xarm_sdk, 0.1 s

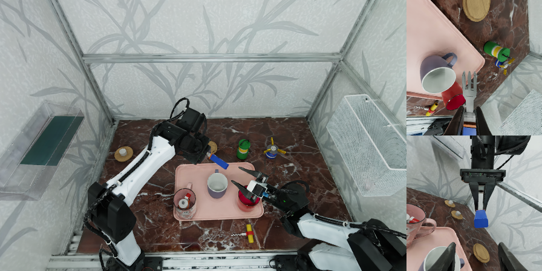R 249 -71 225, 53 84 12, 67 -50 54, 47. L 339 39 236, 29 -46 -84, 66 -53 52, 14. Camera -116 57 889, 64 -1 -77, -1 -100 0
right.set_servo_cartesian([249.2, -71.4, 225.1, 77.9, -56.4, 157.6])
right.set_gripper_position(417)
left.set_servo_cartesian([339.1, 38.9, 235.7, 148.0, 8.8, 45.8])
left.set_gripper_position(127)

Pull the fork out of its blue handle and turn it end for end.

right.set_servo_cartesian([254.3, -72.4, 233.2, 74.9, -56.4, 158.6])
right.set_gripper_position(408)
left.set_servo_cartesian([340.1, 38.2, 237.6, 147.4, 8.7, 45.4])
left.set_gripper_position(0)
